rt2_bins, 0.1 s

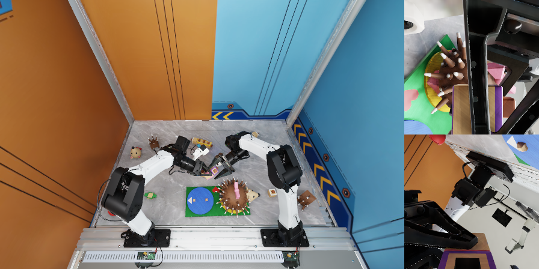R 245 8 167, -53 80 -28, -58 -58 -57, 56. L 240 30 165, -20 -86 -46, -42 -35 84, 31. Camera -124 56 884, 65 0 -76, 0 -100 -1

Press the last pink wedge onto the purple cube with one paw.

0 131 121 133 126 126 126 108 128 128 128 128 128 128 255
